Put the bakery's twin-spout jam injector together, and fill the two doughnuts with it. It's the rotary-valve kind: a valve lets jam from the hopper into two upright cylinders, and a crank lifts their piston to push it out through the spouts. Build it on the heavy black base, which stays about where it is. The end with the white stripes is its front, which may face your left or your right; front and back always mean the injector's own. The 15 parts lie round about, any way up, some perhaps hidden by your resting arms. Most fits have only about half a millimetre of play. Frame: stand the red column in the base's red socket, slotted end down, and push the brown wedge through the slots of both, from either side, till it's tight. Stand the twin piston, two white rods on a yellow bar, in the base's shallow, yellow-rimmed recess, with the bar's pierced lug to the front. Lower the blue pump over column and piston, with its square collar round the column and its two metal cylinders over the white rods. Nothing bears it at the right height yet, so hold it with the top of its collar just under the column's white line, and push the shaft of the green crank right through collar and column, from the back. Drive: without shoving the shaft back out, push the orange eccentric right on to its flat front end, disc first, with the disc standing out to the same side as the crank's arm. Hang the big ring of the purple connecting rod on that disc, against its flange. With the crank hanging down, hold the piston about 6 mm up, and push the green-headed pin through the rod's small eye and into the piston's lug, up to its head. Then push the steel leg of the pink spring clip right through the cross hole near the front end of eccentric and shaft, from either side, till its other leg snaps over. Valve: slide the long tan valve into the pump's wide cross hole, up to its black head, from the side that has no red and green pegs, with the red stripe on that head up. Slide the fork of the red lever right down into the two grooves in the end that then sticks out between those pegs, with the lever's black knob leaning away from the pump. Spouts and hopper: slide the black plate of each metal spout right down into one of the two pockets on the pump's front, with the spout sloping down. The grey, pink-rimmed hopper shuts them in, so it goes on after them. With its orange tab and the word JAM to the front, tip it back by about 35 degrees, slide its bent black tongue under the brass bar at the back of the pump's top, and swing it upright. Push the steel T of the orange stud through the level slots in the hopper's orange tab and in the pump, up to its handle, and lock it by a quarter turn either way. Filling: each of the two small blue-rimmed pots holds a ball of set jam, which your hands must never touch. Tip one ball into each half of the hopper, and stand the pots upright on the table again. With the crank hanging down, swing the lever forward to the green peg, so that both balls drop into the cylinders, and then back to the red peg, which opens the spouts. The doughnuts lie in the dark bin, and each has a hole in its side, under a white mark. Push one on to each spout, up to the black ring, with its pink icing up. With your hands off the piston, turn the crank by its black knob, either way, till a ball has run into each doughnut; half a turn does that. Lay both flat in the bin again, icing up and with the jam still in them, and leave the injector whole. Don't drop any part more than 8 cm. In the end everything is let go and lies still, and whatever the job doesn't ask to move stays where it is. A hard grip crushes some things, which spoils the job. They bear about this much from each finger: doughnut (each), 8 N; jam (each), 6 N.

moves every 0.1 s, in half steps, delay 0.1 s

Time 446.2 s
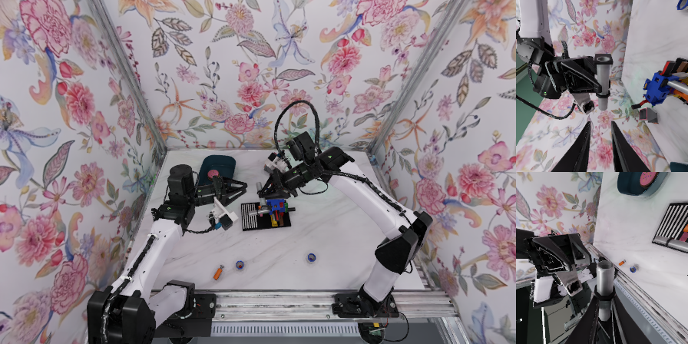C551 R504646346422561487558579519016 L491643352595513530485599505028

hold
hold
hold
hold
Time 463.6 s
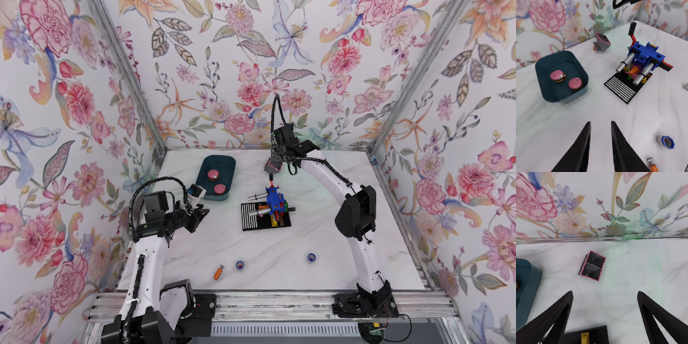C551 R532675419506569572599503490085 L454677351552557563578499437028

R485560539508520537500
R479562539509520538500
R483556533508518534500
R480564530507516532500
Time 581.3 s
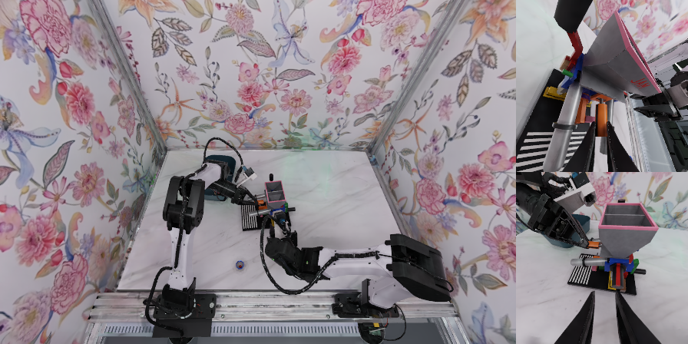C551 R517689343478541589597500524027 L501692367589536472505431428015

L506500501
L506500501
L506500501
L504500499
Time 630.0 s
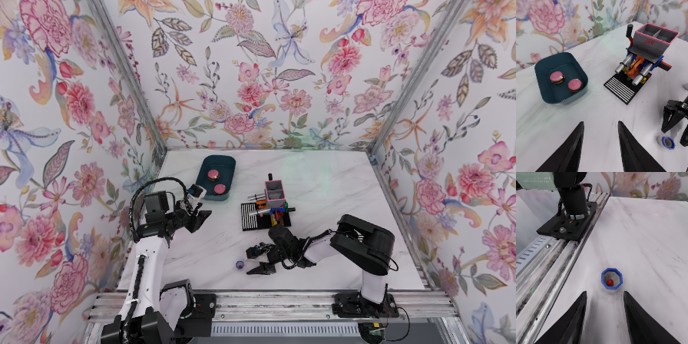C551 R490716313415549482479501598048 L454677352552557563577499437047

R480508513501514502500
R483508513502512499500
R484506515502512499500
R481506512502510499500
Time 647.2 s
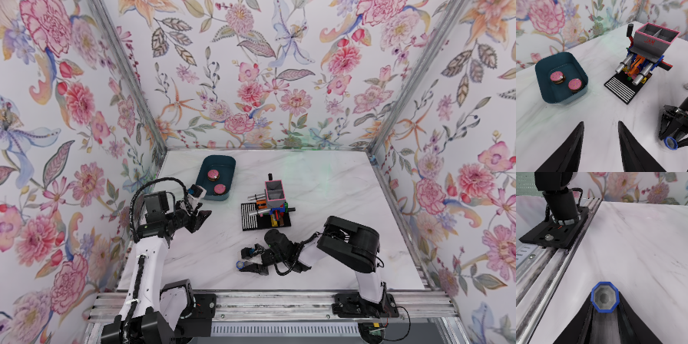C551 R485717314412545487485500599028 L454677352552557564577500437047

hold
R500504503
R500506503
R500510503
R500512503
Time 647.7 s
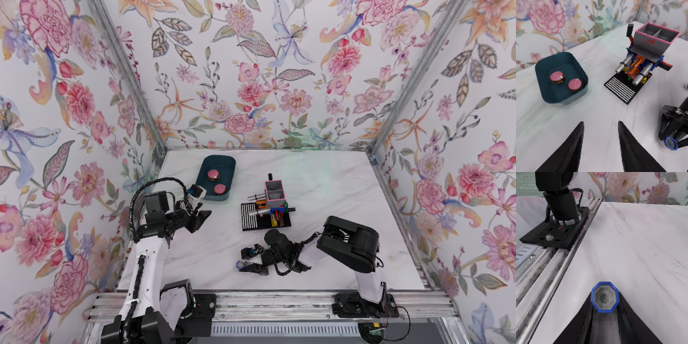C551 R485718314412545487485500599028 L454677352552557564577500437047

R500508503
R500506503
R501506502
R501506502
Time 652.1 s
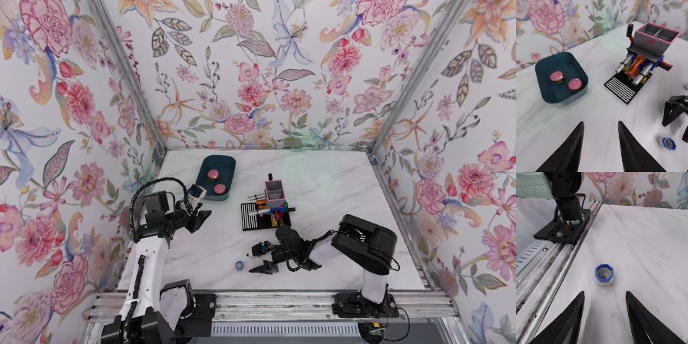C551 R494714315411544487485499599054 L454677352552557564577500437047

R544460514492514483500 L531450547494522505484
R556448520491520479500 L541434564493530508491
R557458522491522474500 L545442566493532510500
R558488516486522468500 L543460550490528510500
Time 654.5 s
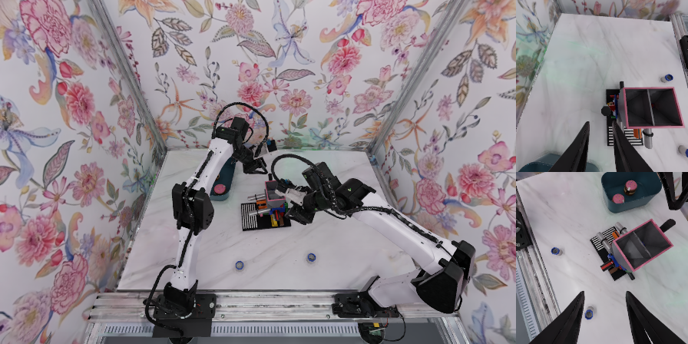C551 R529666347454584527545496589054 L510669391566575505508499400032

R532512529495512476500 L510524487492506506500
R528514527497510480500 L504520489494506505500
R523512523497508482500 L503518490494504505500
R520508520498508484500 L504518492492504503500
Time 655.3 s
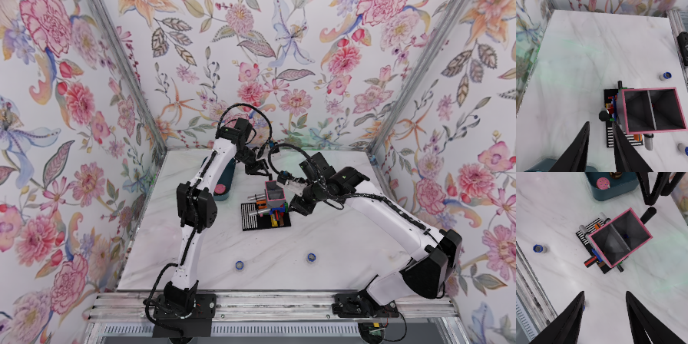C551 R533667354464589529550492586054 L511671390565576501506496400032

R513508507497504490500 L502506496
R512508503497502490500
R511506504498502491500 L500496500
R511506504498502491500 L501496502
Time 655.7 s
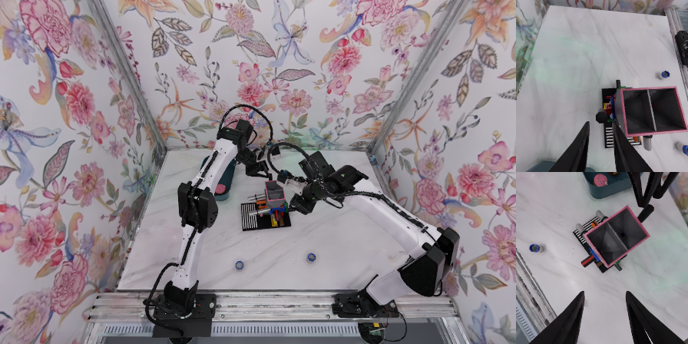C551 R533668355465589529551491586054 L511673390564577499505495400032

R511506504497502492500 L501496502
R508506504498502494500 L500496500
R507504502 L500496500
R504502499
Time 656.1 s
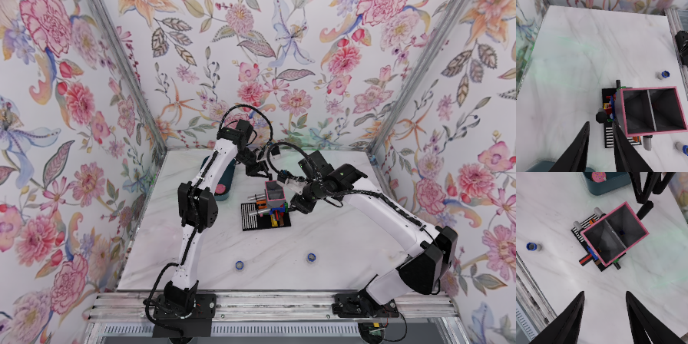C551 R534668355468590529551490585054 L511673390564577499505495400032

L501496502
hold
hold
hold
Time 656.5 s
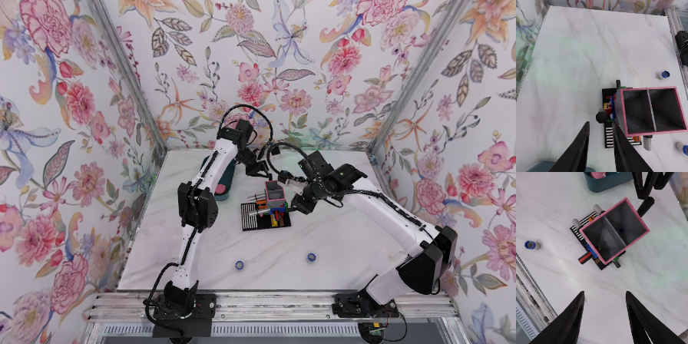C551 R535668355469591529551490585054 L511672390564576500505495400032

hold
hold
hold
hold
hold
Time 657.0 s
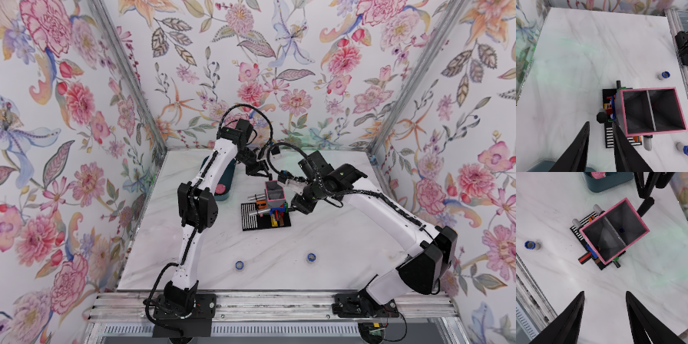C551 R535668355469591529551490585054 L511672390565576500505495400032

hold
L502510499
L504518499503500500500
L510524500
L513516500
L516494505510500497500
L514486505510498497500
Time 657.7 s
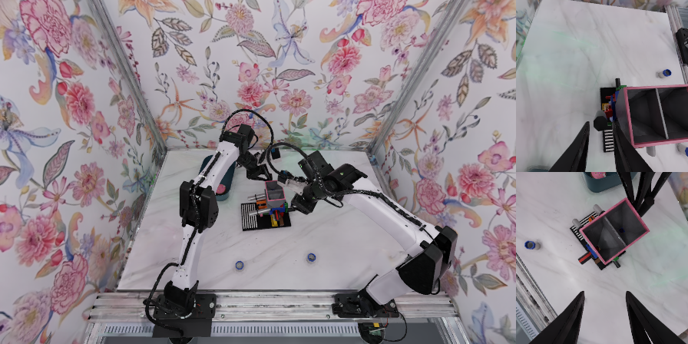C551 R535668355469591529551490585054 L513678389564577497504493400032

L510488503509498498500
L511492502506498498500
L510490500506498498500
L507488500506498498500
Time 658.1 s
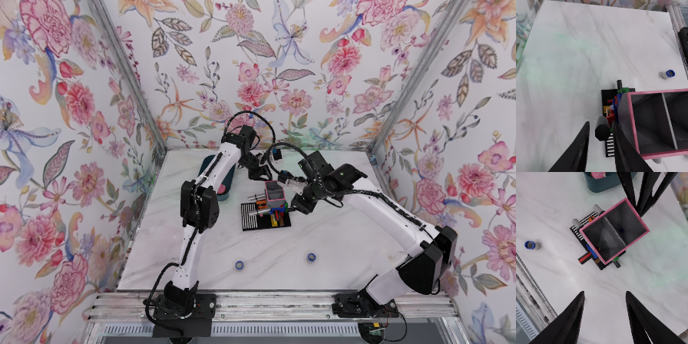C551 R535668355469591529551490585054 L514679390565576498504494400032

L504488499
L502484499504496499500
L502482499504496499500
L502482499
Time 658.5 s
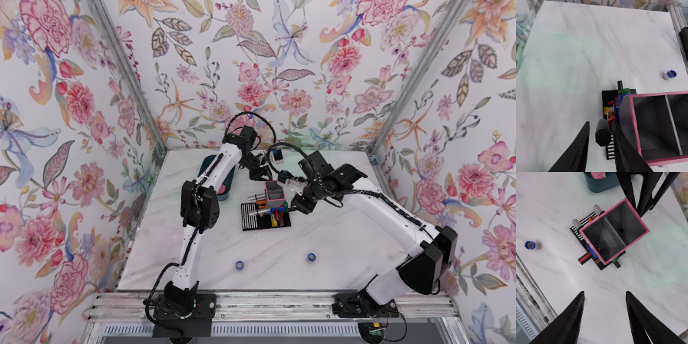C551 R535668355469590529551490585054 L515680390565576498504493400032

L502480499506498501500
L500478500507500500500
L497482500506500501500
L497490502
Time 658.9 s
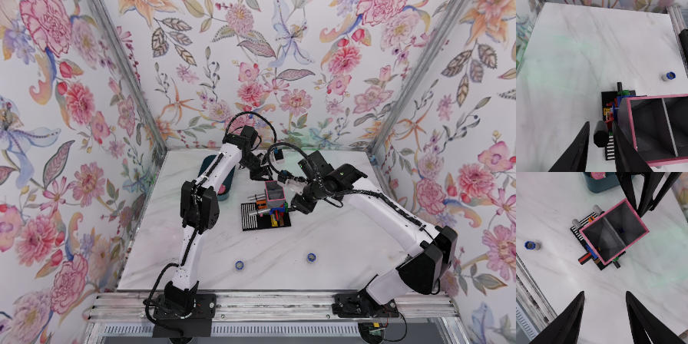C551 R535668355469590529551490585054 L515678390565576499505495400032

L497500502
L497506502
L498504501
hold
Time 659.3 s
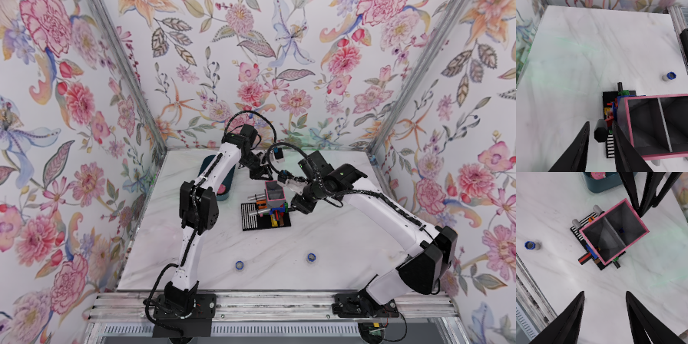C551 R535668355469590529551490585054 L515677390565576500505496400032

hold
L500502500500500500495
L500500500499500498495
L500500500499500498495
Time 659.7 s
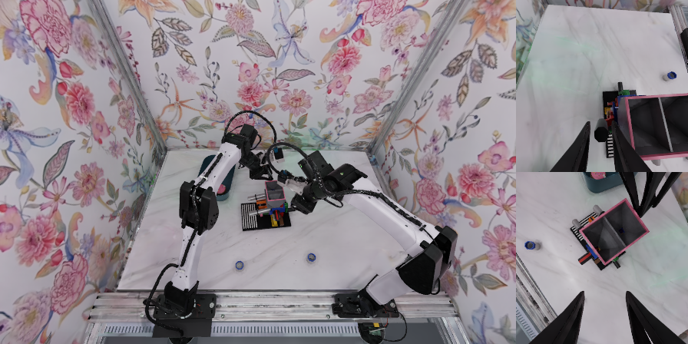C551 R535668355469590529551490585054 L515677390565576500505496400027

L500500500499500498495
L500500500500500500495
L500500500500500500495
L500500500500500500495
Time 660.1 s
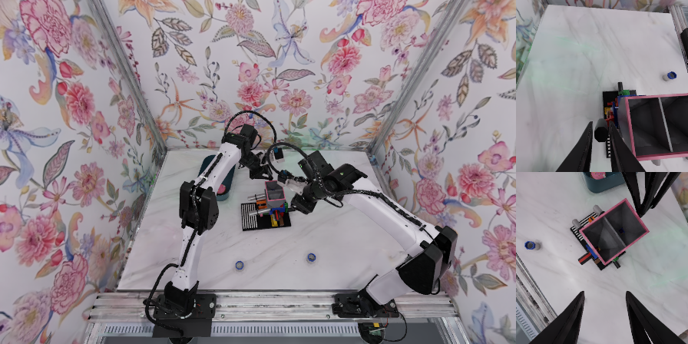C551 R535668355469590529551490585054 L515677390565576500505496400021

L500500500499500498495
L500500500500500500495
L500500500500500500495
L502500499500500500495
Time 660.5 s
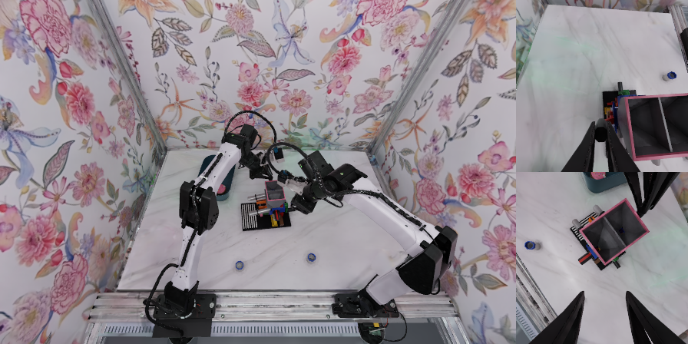C551 R535668355469590529551490585054 L515677390565576500505496400016

L500500500500500500495
L493502500500500500495
L484502502500500500509
L477506500
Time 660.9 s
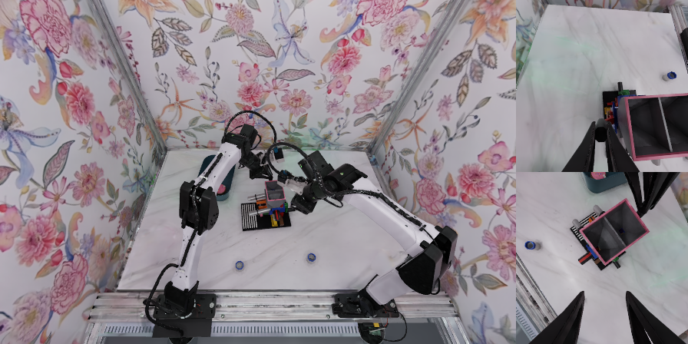C551 R535668355469590529551490585054 L515677390565576500505496400016

L470510497
L459514496
L454518495
L460518498
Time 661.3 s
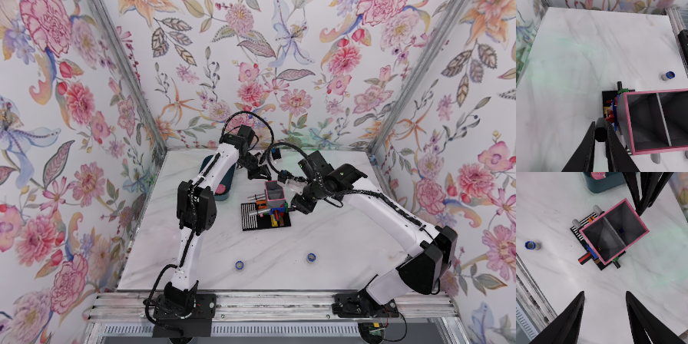C551 R535668355469590529551490585054 L512678389567574500505496400016

L463520498
L466522495500500507500
L466522495500498507500
L470520497499498506500
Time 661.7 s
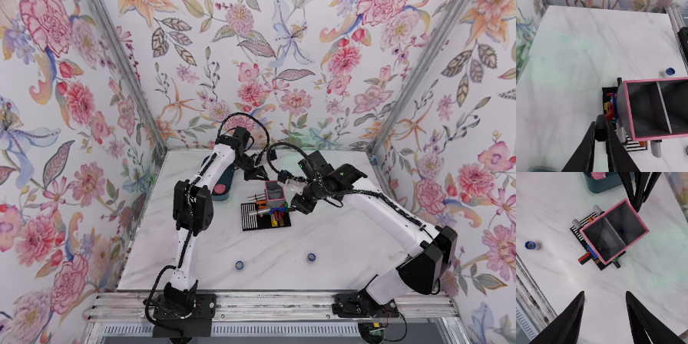C551 R535668355469590529551490585054 L509679389567574500505496400016

L472522496499500506500
L473522498499500506500
L475522497
L479520496
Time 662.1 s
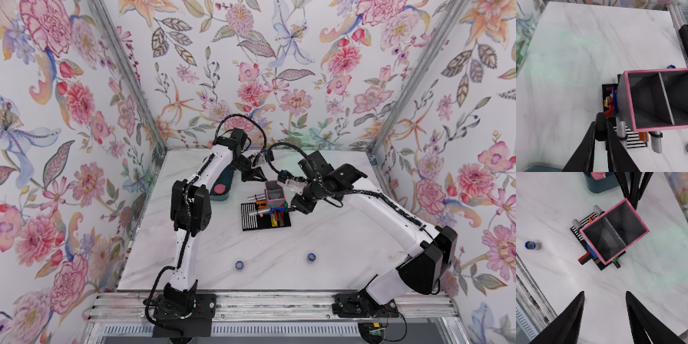C551 R535668355469590529551490585054 L507681389566575500505495400016

L483516498
L488512497
L490510497
L489510498
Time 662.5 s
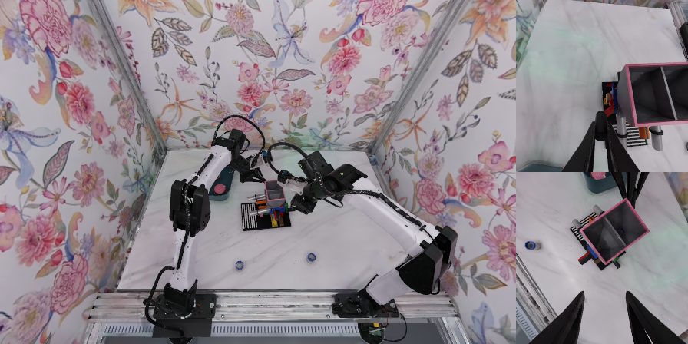C551 R535668355469590529551490585054 L506682389566575500505495400016

L490510497
L490510497
L492508499
L494506499
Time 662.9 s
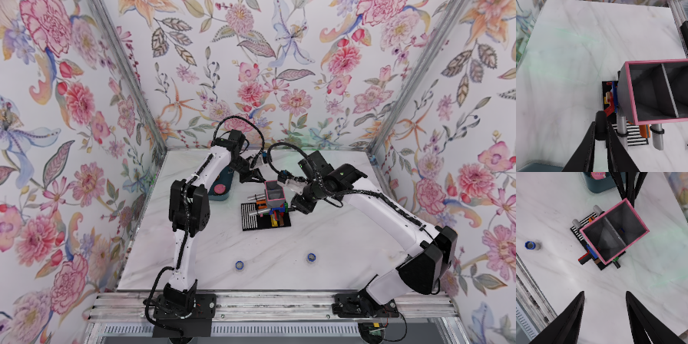C551 R535668355469590529551490585054 L505682389566575500505496400016

L496504498
L496504498
L497502500
hold
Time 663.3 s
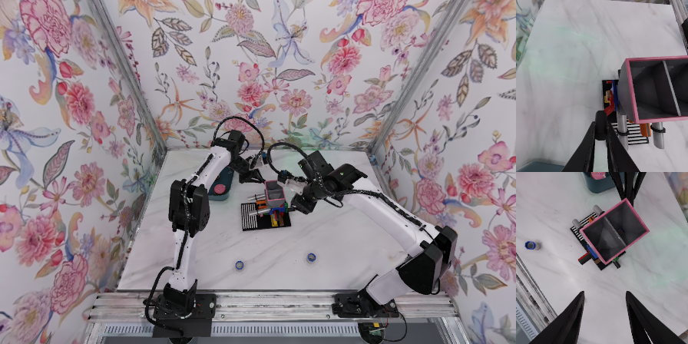C551 R535668355469590529551490585054 L505683389565576500505496400016

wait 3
L507496500
L512492499
L523486500
L531478501
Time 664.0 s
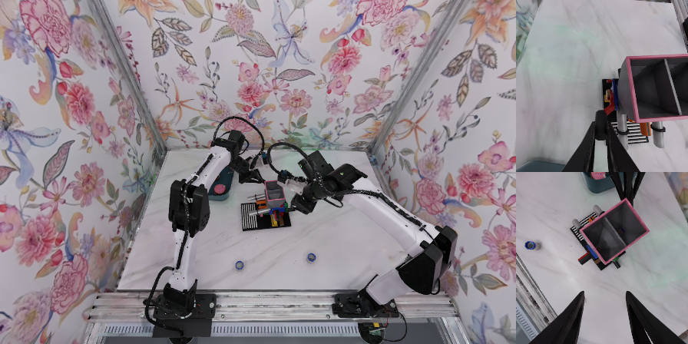C551 R535668355469590529551490585054 L504683389564576500505496400016

L542474506
L552476508
L560482512
L566484510500502493500
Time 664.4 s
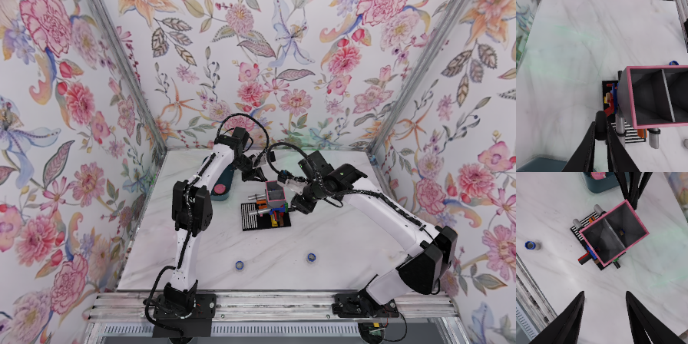C551 R535668355469590529551490585054 L508680389562579501506497400016

L573490510498502491500
L576498510498502491500
L574510509498500491500
L570518509497500492500
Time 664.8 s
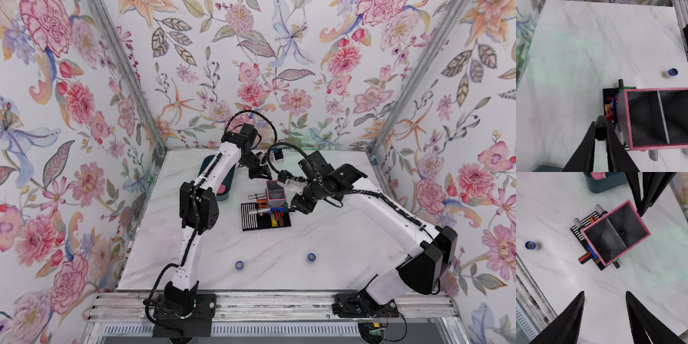C551 R535668355469590529551490585054 L515677390562578501505497400016

L558522511498500494500
L556526510498502494500
L550530510498502494500
L546532510
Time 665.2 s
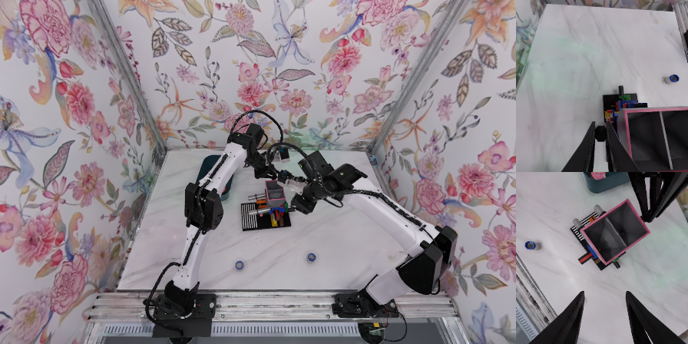C551 R535668355469590529551490585054 L520677390563578501505497400016

L546534510
L543536510
L543538510
L537538509
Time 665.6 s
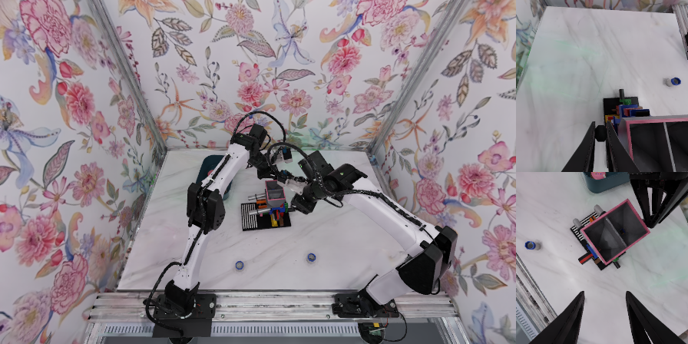C551 R535668355469590529551490585054 L523678390564577501505498400016

L534538509
L532538509
L529538508
L526536508
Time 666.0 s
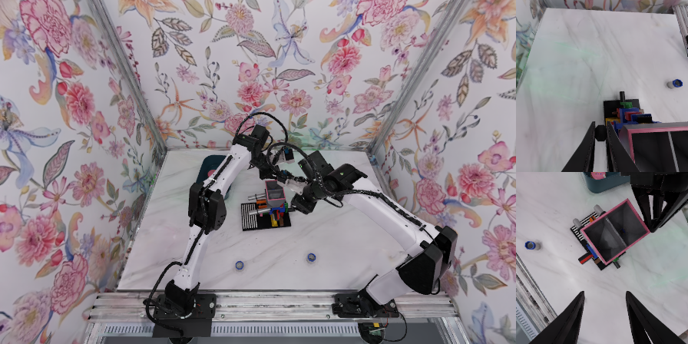C551 R535668355469590529551490585054 L524679390564577501505498400016

L524534509
L523534507
L523534507
L522534509
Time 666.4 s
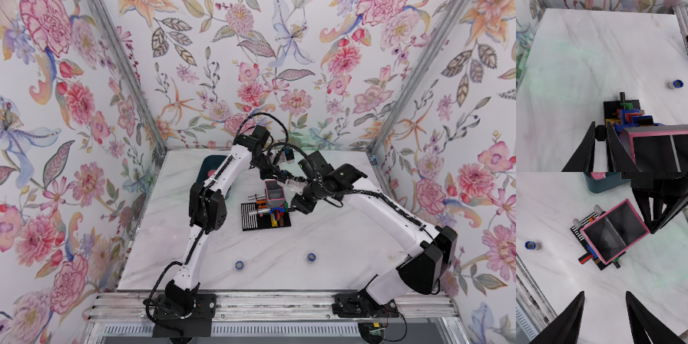C551 R535668355469590529551490585054 L525679390564577501505498400016

L518530507
L510526507
L502518506
L494512505
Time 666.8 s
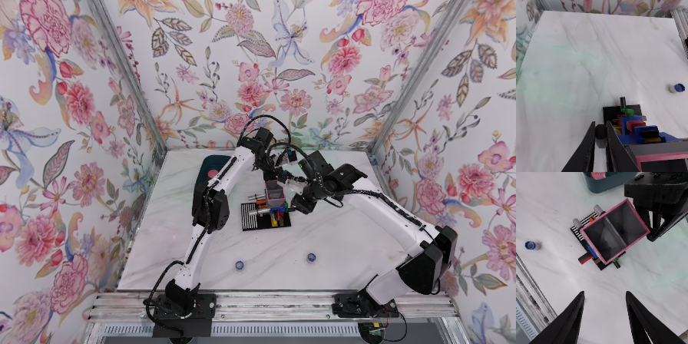C551 R535668355469590529551490585054 L529682390566575499503496400016

L491506502
L491506502
L491506502
L493506500
L493504500
L493504500
L493504500
L493504500
L493504500
L494504499
L494504499
L494504499
L494504499
L494504499
L494504499
L496504501
L496504501
L496502501
L497502500
L497504500
L496502501
L497502500
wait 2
L497502500
L496502501498498501514
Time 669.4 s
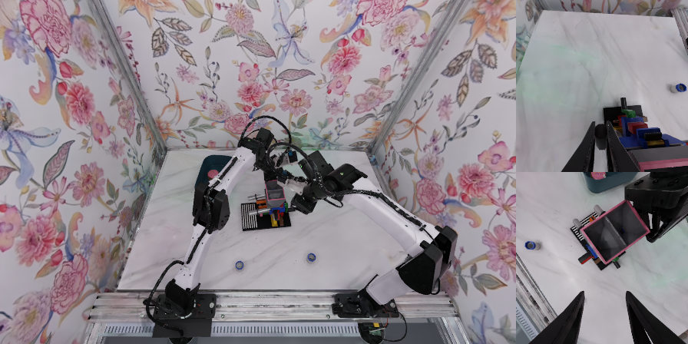C551 R535668355469590529551490585054 L529682391566575499503496400016

L494500502500500500507
L501492502
L514478502504504492500
L511474504504502492500
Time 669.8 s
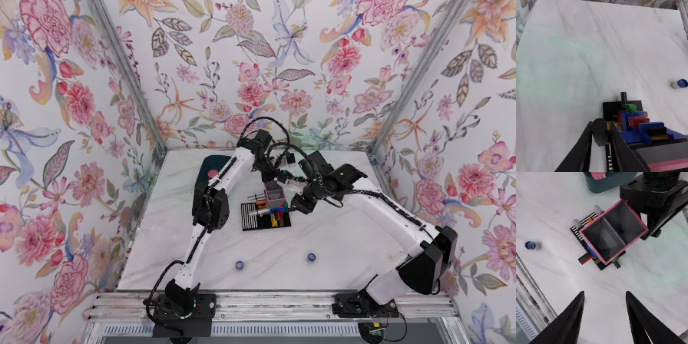C551 R535668355469590529551490585054 L526685391563578499505494400024

L508470504504502492500
L501462504504502492500
L495454504504502492500
L488446504506502491500
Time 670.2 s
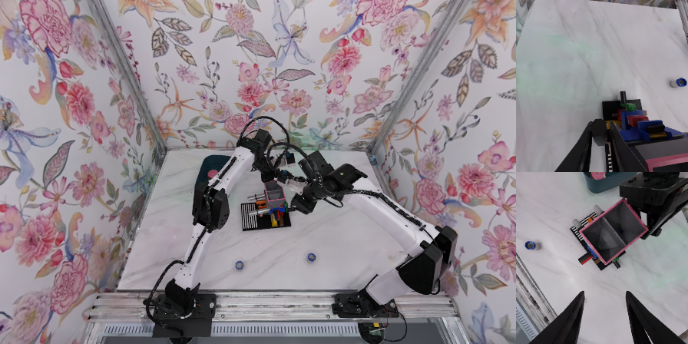C551 R535668355469590529551490585054 L525685390562579497504493400024

L486438505507500490500
L495444506507502487500
L503446508509502488500
L509450508510502487500
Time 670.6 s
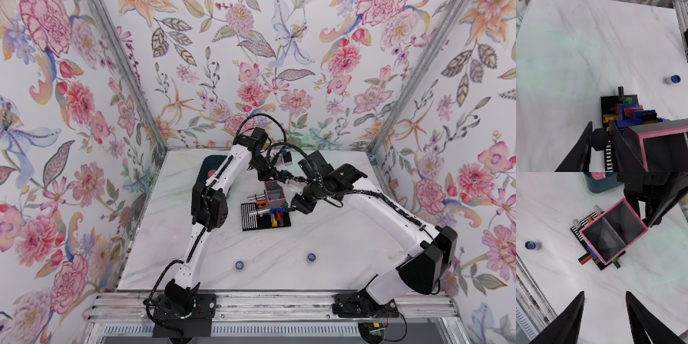C551 R535668355469590529551490585054 L521683390561579496505491401024

L514452509510502487500
L522456509512502486500
L522456509512502486500
L523460507511502484500
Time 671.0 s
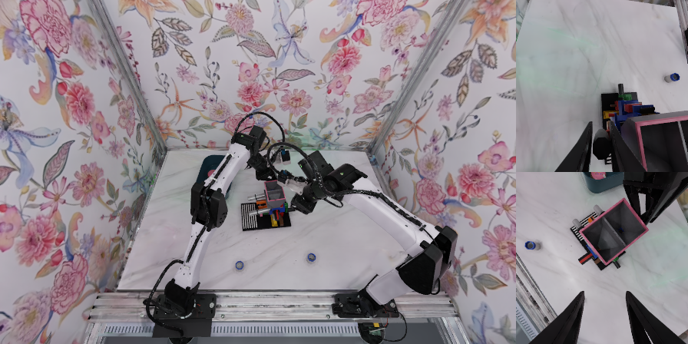C551 R535668355469590529551490585054 L520682390560580496505492401024

L522460509511502484500
L519462505509502486500
L516466501507502490500
L516468501507502490500
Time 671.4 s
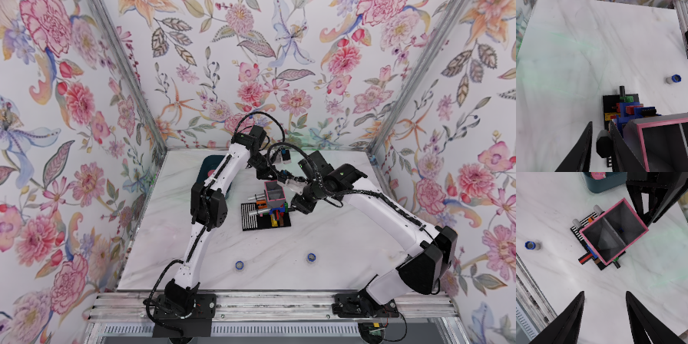C551 R535668355469590529551490585054 L521681391562578498505493400024

L511470502507502492500
L510474500505500494500
L507478500505500496500
L502486499
